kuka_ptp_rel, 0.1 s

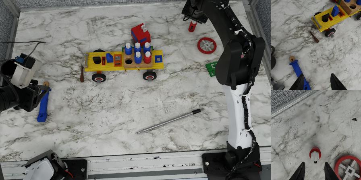R joints 11 144 140 -61 20 39, 582 -251 104, 45 -26 -86, -53 -85 -2, 32. L joints 24 57 57 -62 33 46, 239 312 212, 57 -34 -75, -51 -86 0, 43. Camera -24 27 790, 38 -1 -93, -5 -100 -1

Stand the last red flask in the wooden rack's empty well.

R: PTP_REL {A1 -0.10, A2 -0.11, A3 -0.60, A4 0.49, A5 -0.04, A6 -0.10}
R: GRIP(33.1)
